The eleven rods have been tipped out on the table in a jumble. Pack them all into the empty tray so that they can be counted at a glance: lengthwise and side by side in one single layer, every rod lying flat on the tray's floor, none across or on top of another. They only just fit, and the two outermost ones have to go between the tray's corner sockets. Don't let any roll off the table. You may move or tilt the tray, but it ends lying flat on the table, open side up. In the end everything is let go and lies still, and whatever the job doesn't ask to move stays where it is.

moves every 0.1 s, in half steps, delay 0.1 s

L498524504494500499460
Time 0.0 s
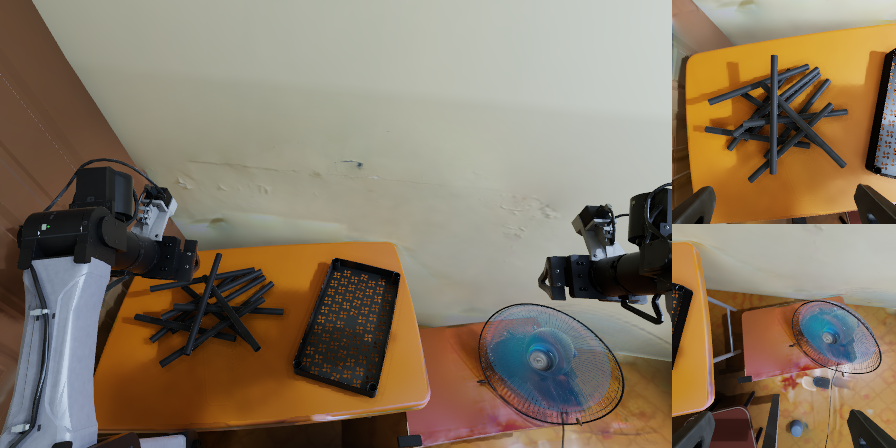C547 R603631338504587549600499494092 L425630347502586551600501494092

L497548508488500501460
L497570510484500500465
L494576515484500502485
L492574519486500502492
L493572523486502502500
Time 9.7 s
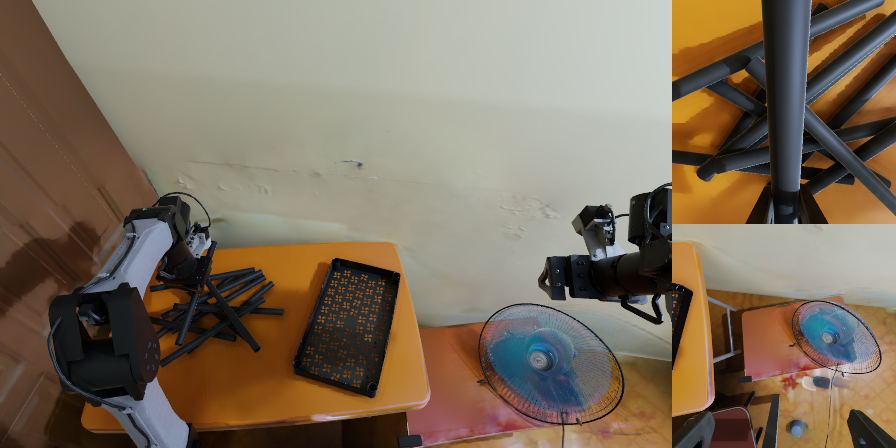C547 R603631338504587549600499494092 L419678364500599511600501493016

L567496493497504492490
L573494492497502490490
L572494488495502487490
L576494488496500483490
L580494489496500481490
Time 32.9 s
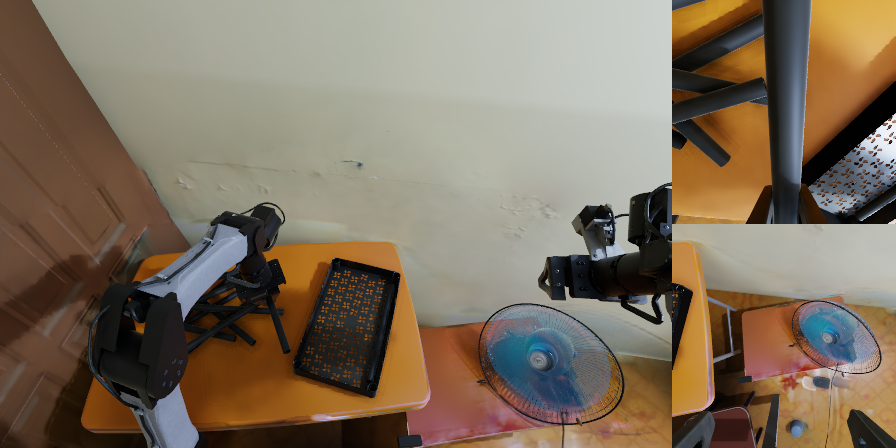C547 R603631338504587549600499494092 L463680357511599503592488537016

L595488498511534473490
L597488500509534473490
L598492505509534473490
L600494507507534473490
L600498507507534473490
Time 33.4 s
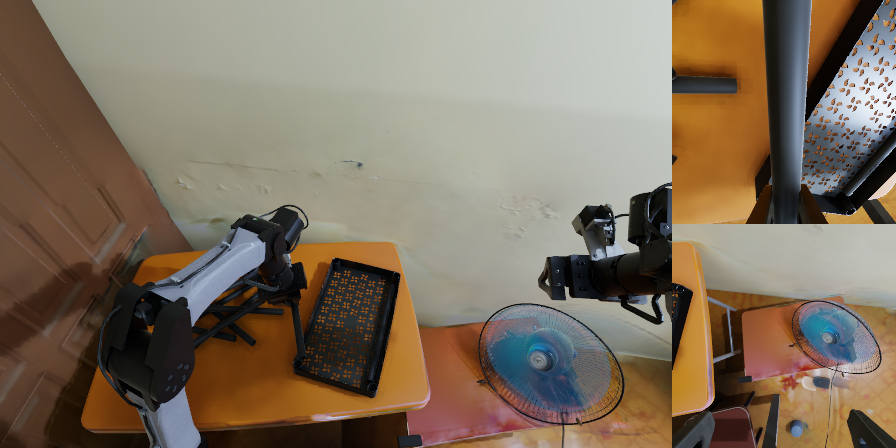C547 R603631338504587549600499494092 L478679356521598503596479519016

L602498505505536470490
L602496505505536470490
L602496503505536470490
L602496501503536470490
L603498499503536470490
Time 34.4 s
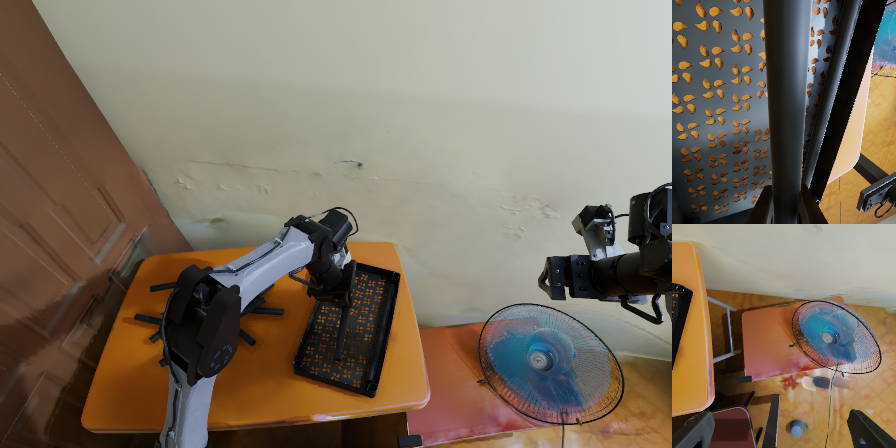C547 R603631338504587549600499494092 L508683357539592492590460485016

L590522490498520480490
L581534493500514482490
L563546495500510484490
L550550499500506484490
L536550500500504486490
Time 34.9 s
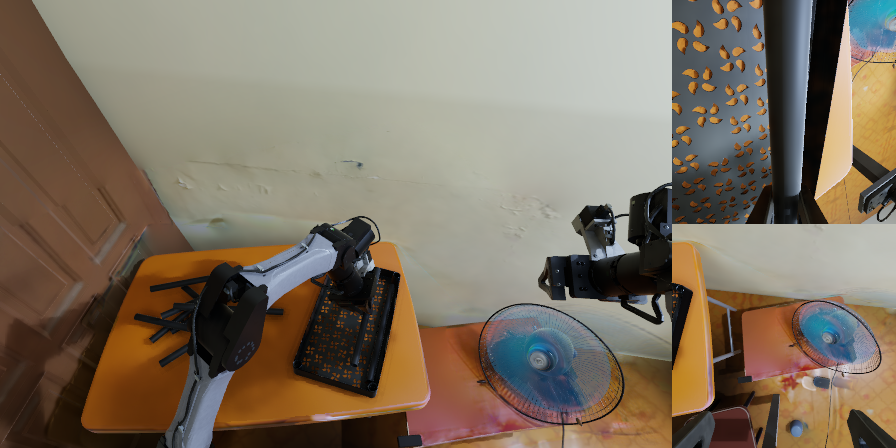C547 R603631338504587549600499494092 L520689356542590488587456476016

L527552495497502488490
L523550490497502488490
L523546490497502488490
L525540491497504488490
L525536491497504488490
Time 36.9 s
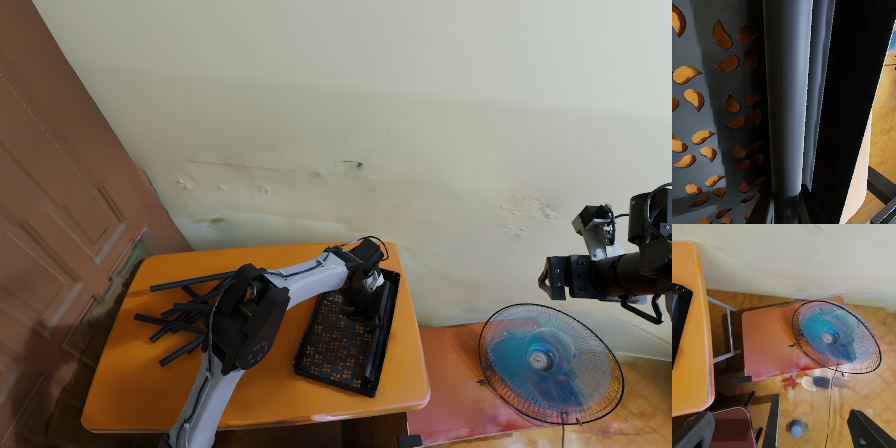C547 R603631338504587549600499494092 L527702354546588488585453476016

hold
hold
hold
hold
hold
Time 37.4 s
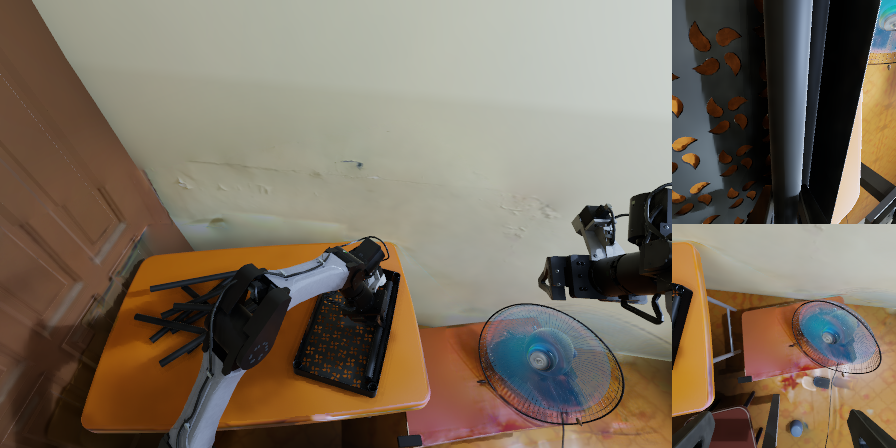C547 R603631338504587549600499494092 L528702354548587487583450476016

hold
hold
L498500502502500502514
L498500500500500502507
L498500500500500502505
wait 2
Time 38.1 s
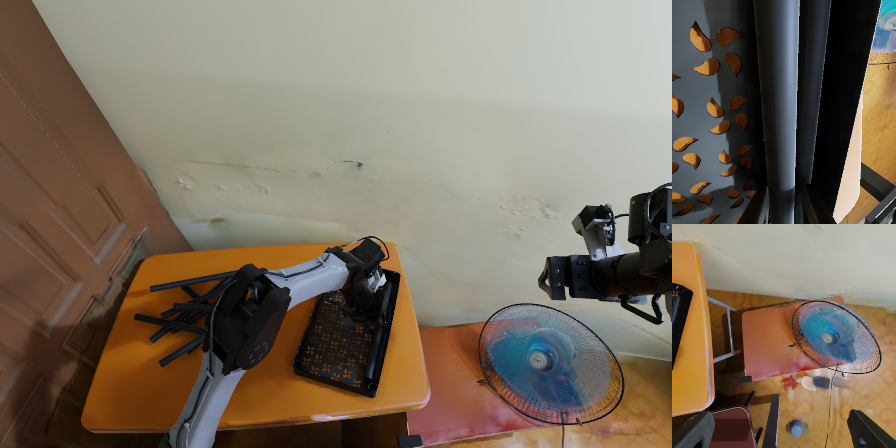C547 R603631338504587549600499494092 L528702354548587487583450476023

hold
hold
L496474500
L494448499
L480414502502504504500
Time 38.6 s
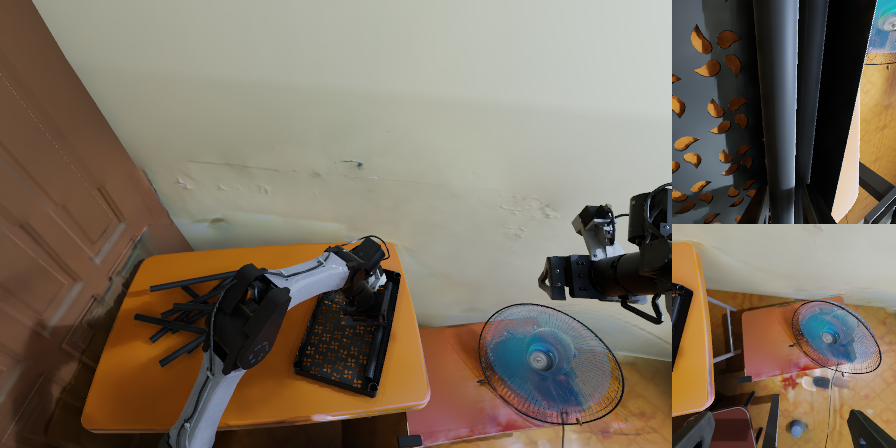C547 R603631338504587549600499494092 L528701354548587487583450476023

L466390502501510508500
L444400500501516512500
L421422502500520514500
L400460499498520520500
L392478498496522520500
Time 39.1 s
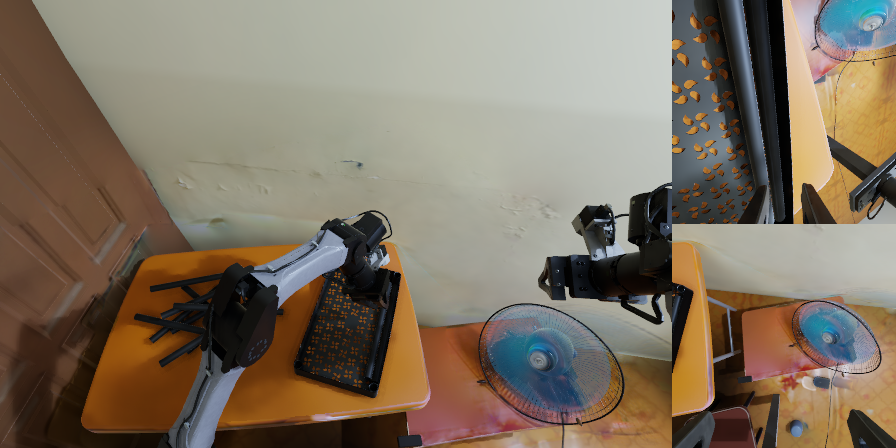C547 R603631338504587549600499494092 L526685358546588486582452470023

L395482501500524518500
L399484503502526518500
L401488503502526518500
L403488504502526518500
L401494503500526518500
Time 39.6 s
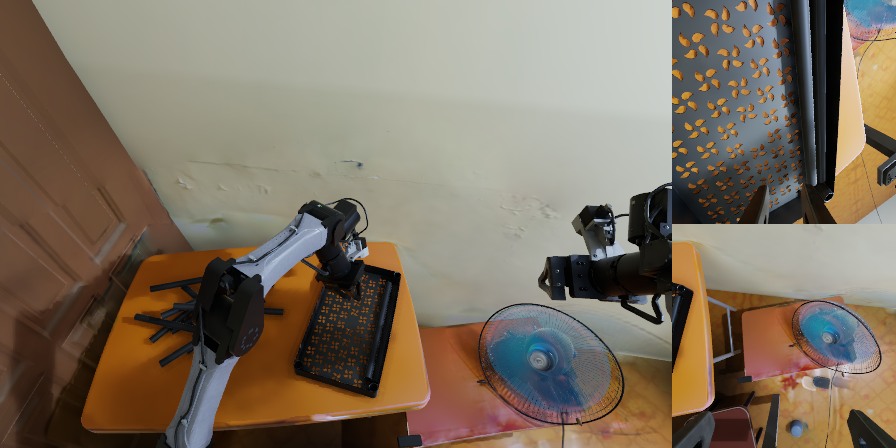C547 R603631338504587549600499494092 L510682362538591483582458461023

L401498501500528520500
L401500501500528520500
L401504501498528520500
L400506499500528518500
L399504501504526517500
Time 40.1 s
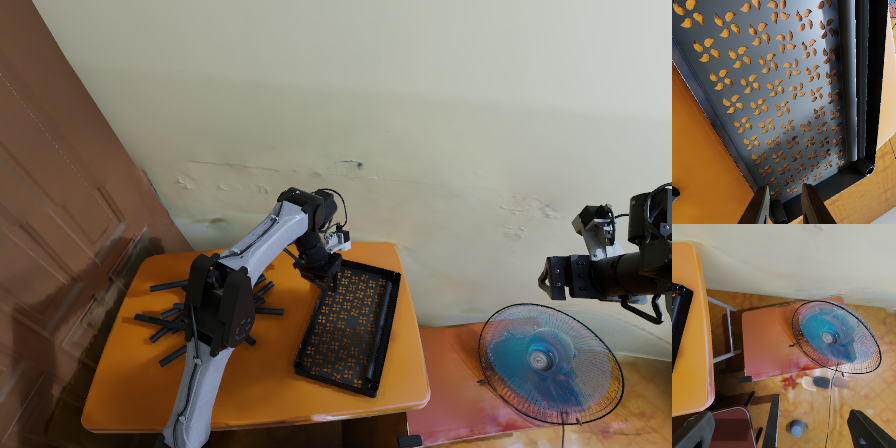C547 R603631338504587549600499494092 L495680366530594482579465450023

L400504499506526517500
L400502495504528517500
L400494495506528517500
L402486495508528517500
L400484491508528517500
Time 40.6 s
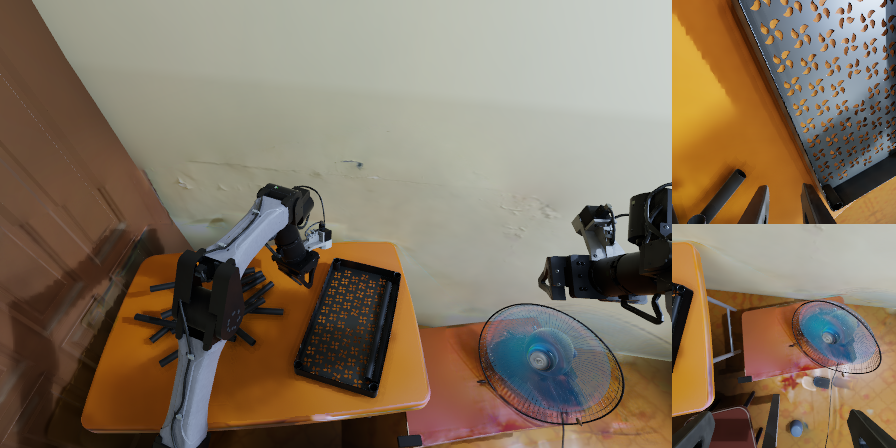C547 R603631338504587549600499494092 L481683372522596484574473439023

L400478491510528517500
L400472493510526517500
L400470495510526517500
L402472495508526517500
L402474493506528519500
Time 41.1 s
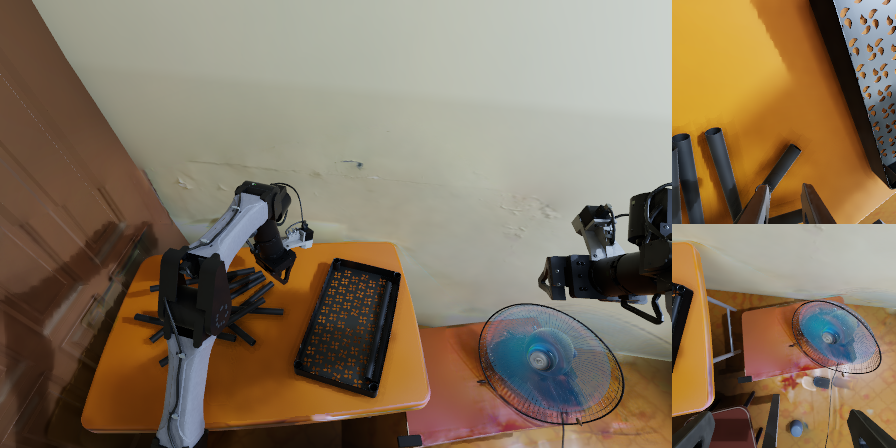C547 R603631338504587549600499494092 L465684376514598488568482429023

L402474493506528519500
L404472494506528519500
L404474494504528519500
L406474494502528518500
L406476496500528518500
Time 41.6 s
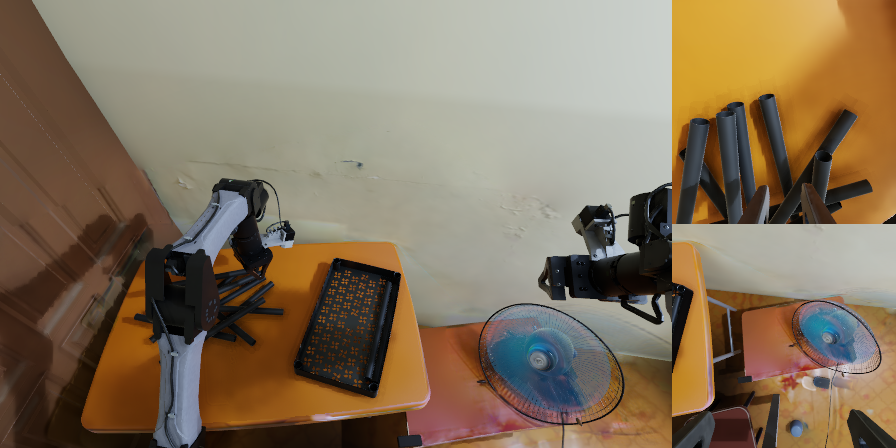C547 R603631338504587549600499494092 L450684379505599491560490421023

L408478498500528518500
L408488498498528518500
L408500494494528517500
L410510494492528517500
L411516500492528515500
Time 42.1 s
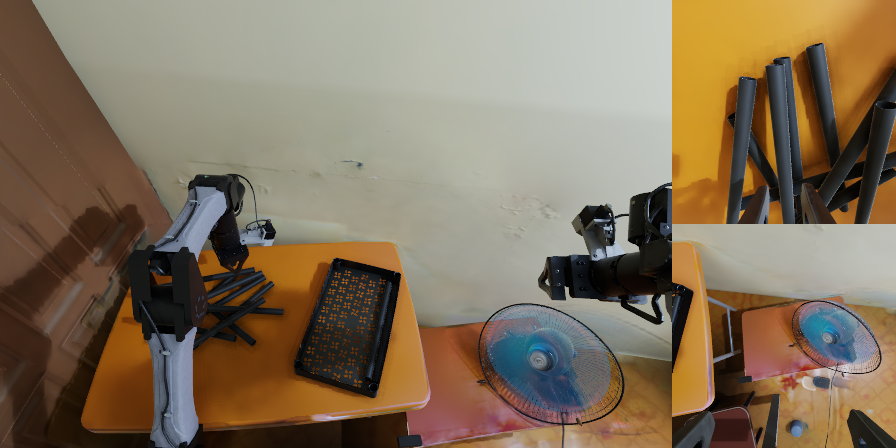C547 R603631338504587549600499494092 L435682383497600495550497414023

L434516497493522513500
L440516500495520512500
L445512502499520510500
L445514506501520510500
L451514503499514510500
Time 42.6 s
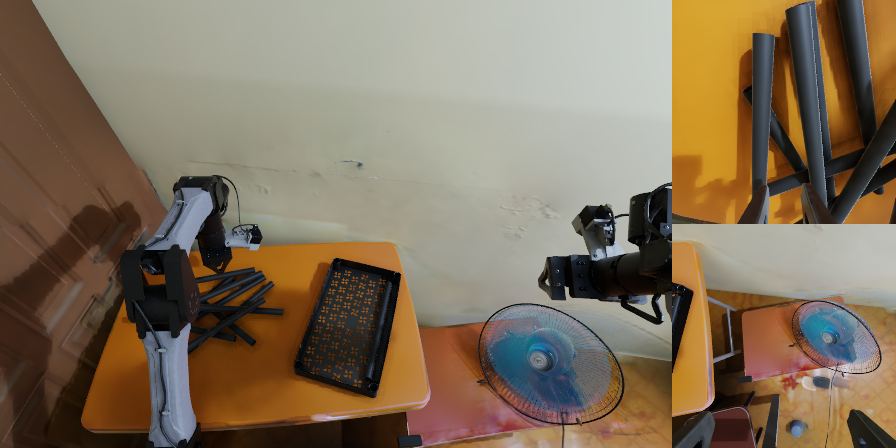C547 R603631338504587549600499494092 L425685384493600495541498409023

L456516497497512510500
L462520494495510508500
L462520494495510508500
L463522492495508508500
L463522490493508507500
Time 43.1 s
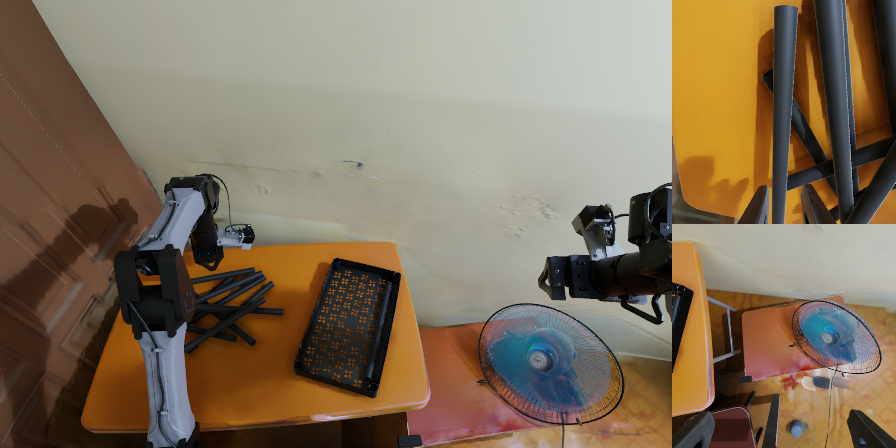C547 R603631338504587549600499494092 L420685387491600499537502407023

L465524488493506507500
L465522488493506507500
L469522487491506507500
L475520485491506505500
L480520484491504505500
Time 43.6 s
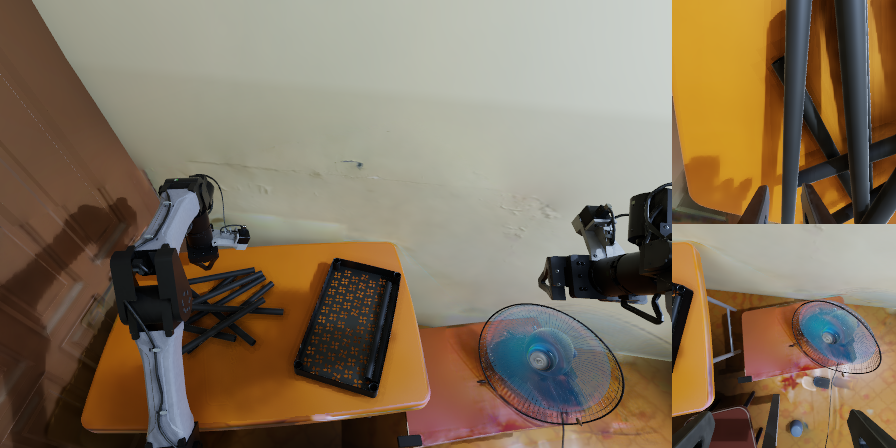C547 R603631338504587549600499494092 L417686387490600500535504406023

L482516484491504505500
L484514484491502505500
L484514484491502505500
L486514484491502505500
L489512487494502503500
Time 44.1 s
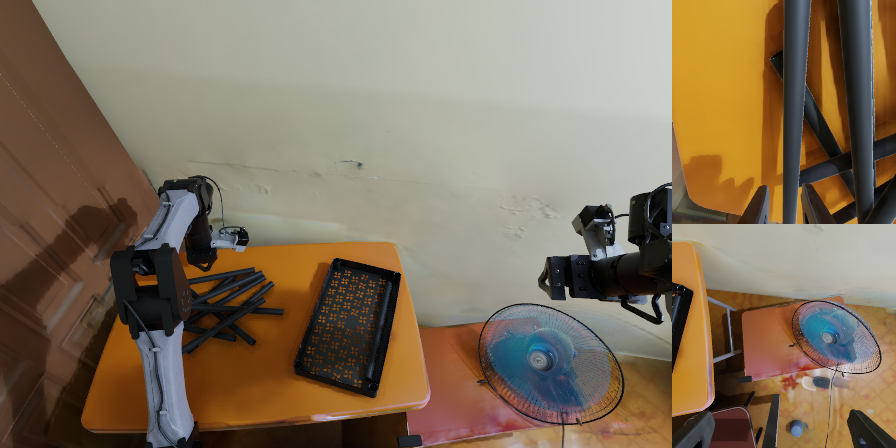C547 R603631338504587549600499494092 L415687387489599499534503406023

L495506491
L498502496
hold
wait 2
L500496502
L498512500502500500515
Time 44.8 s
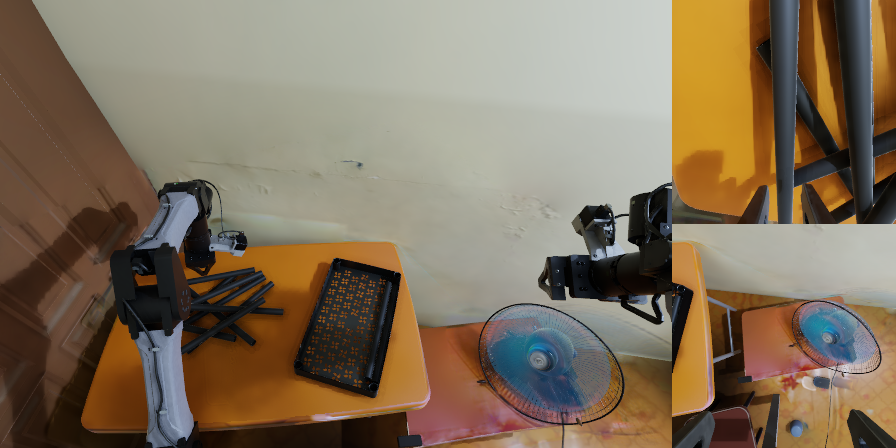C547 R603631338504587549600499494092 L414689385488599496533500406022

L496524500502500500515
L496524500502500500508
L495514508
L495510510508500501500
L495510508506500501500
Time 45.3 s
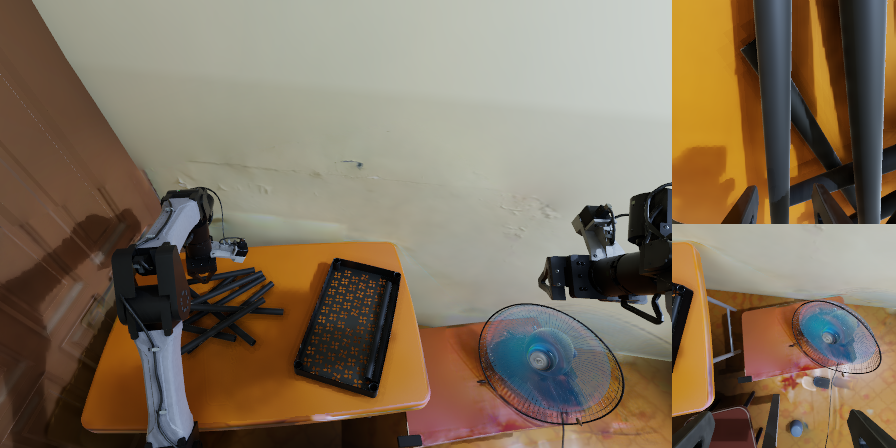C547 R603631338504587549600499494092 L414694384488599494533499406036

L495504506
L495498510506500501500
L495502506
L498506504
L496508502
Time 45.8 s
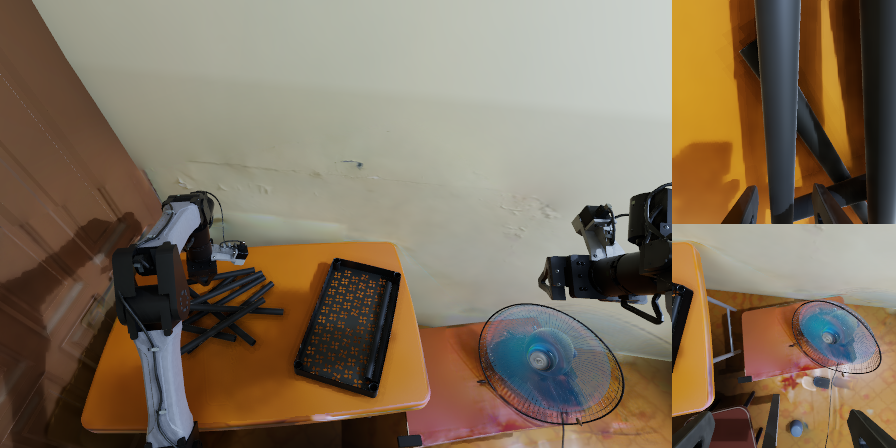C547 R603631338504587549600499494092 L413697384488599495533499406036

L498502504
L497496506
L497492506
L498492504
L500492504
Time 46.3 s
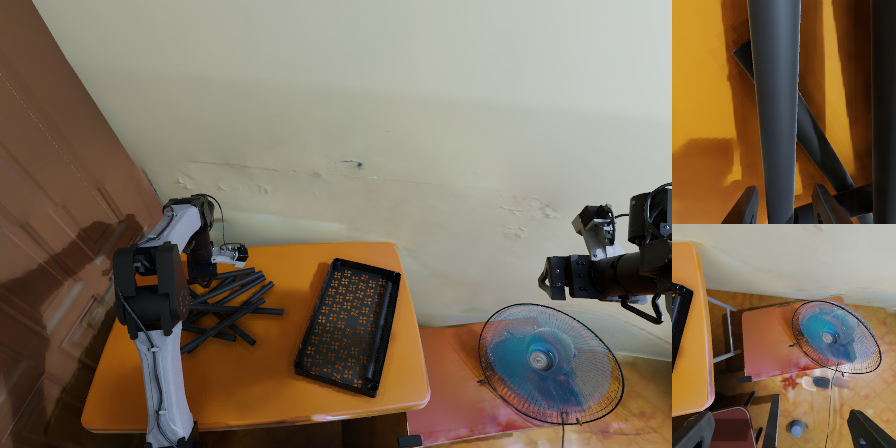C547 R603631338504587549600499494092 L413699384488599495533499406036

L500492502
L500492502
L500492502
L500492502
L500492502
L500492502
L500492502
L500492502
L500492502
L500492502
L500492502
L500494502
L500494502
L500494502
L500494502
L500494502
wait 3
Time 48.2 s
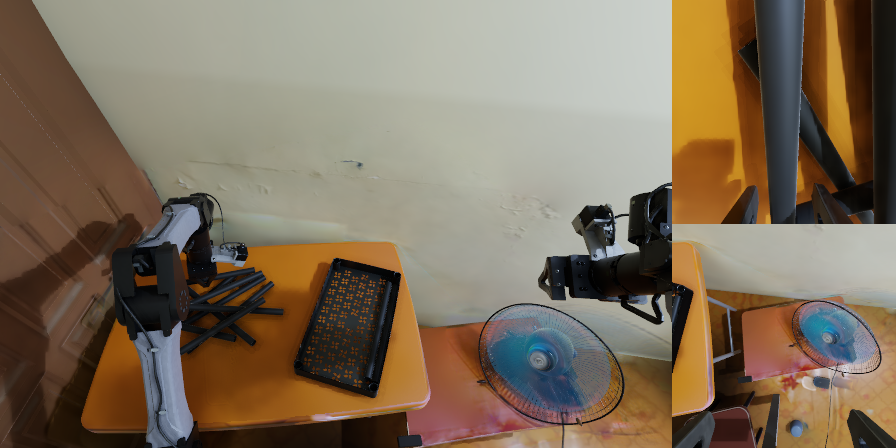C547 R603631338504587549600499494092 L413698385488599496533500406037

L500500500500500500463
L500500500500500500463
L500498500500500500484
L500500500500500500485
L500500500500500500485
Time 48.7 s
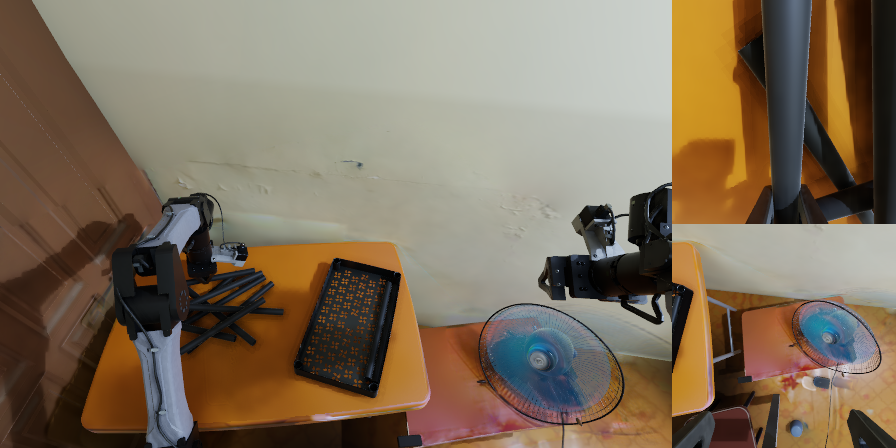C547 R603631338504587549600499494092 L413698385488599496533501406016

L500478500
L500456500
L500426498
L501406490
L502402478494500499490
L503406470494500499490
L504444464488500499490
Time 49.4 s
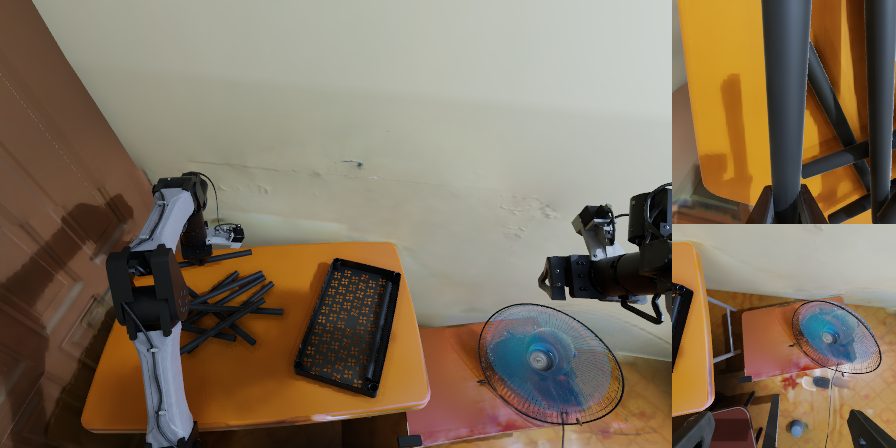C547 R603631338504587549600499494092 L413683389487599504533508406016

L504474466486500498490
L503496470486500498490
L503506474488500499490
L502506480490500499490
L502506482490500499490
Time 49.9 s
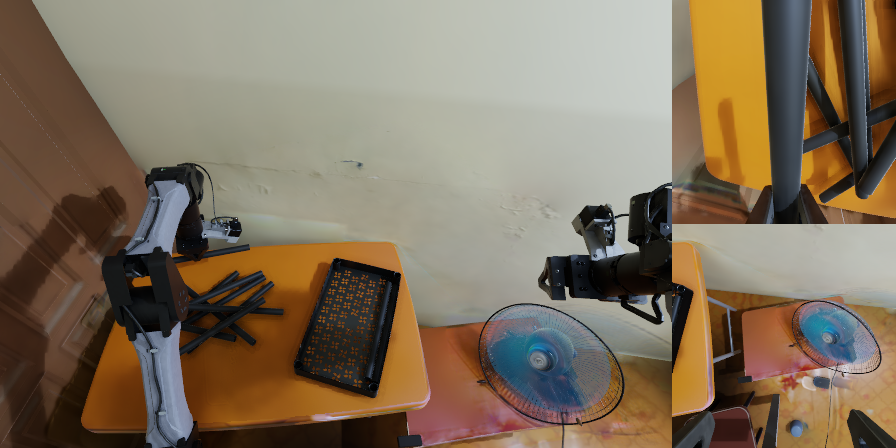C547 R603631338504587549600499494092 L413677387487599503533507406016

L502506484492500499490
L501504490494500499490
L500504496
L500504498
L500504500
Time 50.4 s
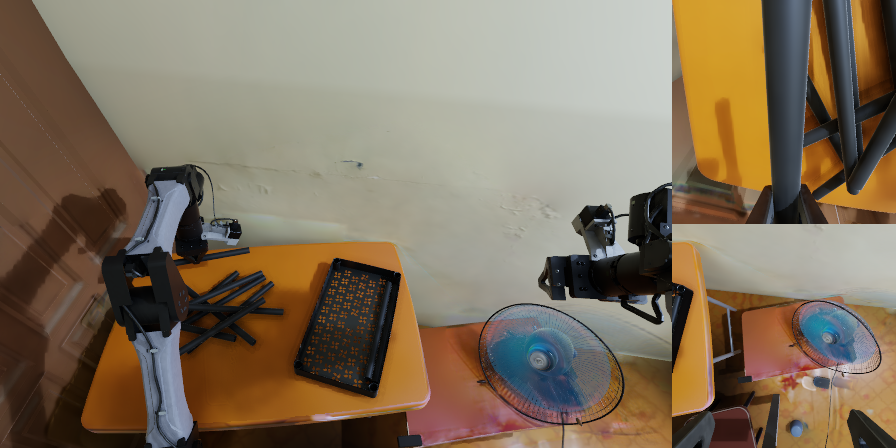C547 R603631338504587549600499494092 L413677385488599499533503406016

L500504502
L500504502
L500504502
L500504502
L500504502
L500504502
L500504502
L500504502
L500504502
L500504502
L500504502
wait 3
L523502496500496500490
L545500491500492498490
L566498485500486496490
L582488483503480494490
L588476485509478493490
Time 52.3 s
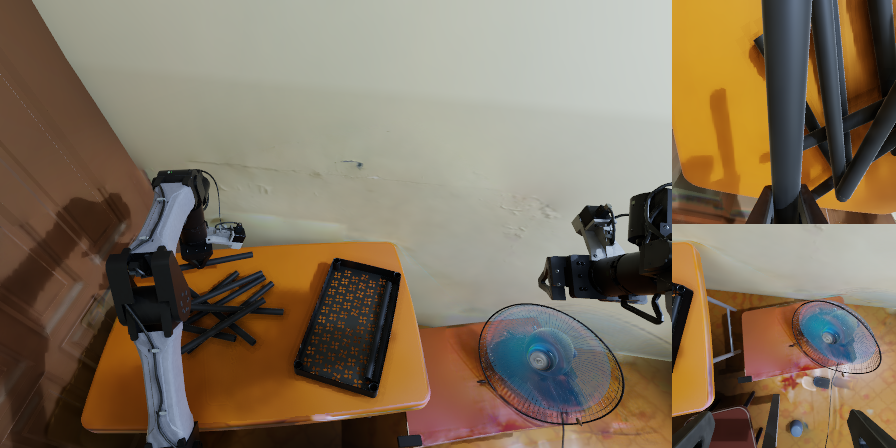C547 R603631338504587549600499494092 L417680383488599494536499407016

L586466483513474489490
L587464481512472485490
L590468486512470483490
L594474486510470481490
L598480482506472479490
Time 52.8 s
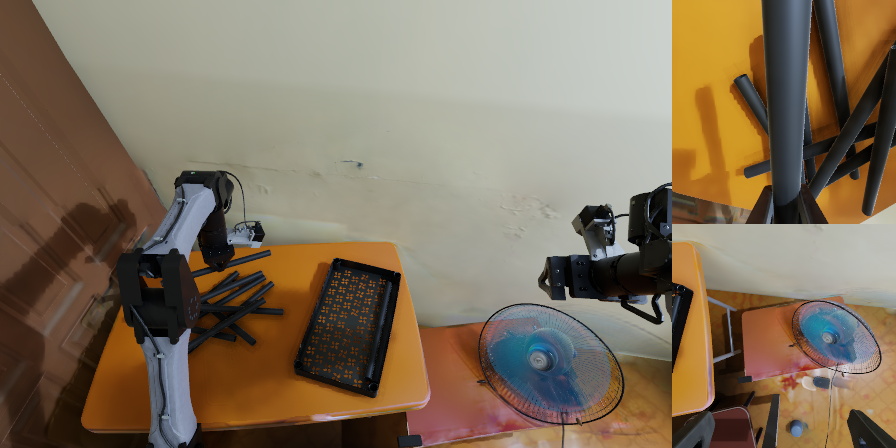C547 R603631338504587549600499494092 L430678379491599494547499412016

L599478480505472476490
L597476480503472476490
L597476478503472474490
L597476474503472474490
L600474473501472474490
